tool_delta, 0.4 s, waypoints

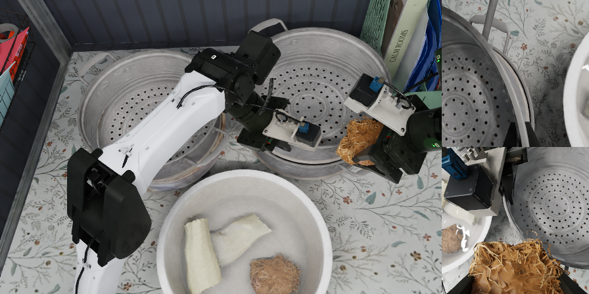R 180 558 308, -53 78 32, 52 1 85, 72. L 61 647 361, 53 84 -10, -50 22 -84, 9. Camera 793, -9 87 49, 99 10 0

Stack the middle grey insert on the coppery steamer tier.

R499402540487490504460 L500490503500500500491
